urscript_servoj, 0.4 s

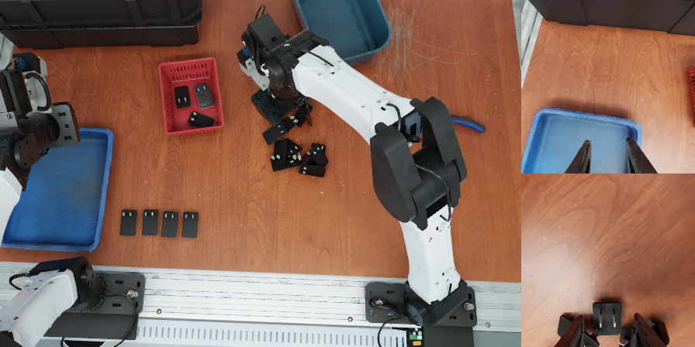R joints 37 128 101 -56 1 -6, 368 -30 33, 10 7 -99, 68 -73 2, 44. L joints 10 65 43 -33 0 0, 293 350 131, 56 10 -82, 17 -99 0, 30. Camera 8 4 855, 26 -1 -96, 4 -100 2
servoj([0.6444, 2.2341, 1.7644, -0.9764, 0.0153, -0.1087]) # right
rq_move(134) # right
servoj([0.1765, 1.1320, 0.7513, -0.5775, 0.0060, -0.0022]) # left
rq_move(173) # left

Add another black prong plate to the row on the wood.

servoj([0.6436, 2.2366, 1.7405, -0.9676, 0.0141, -0.1087]) # right
rq_move(186) # right
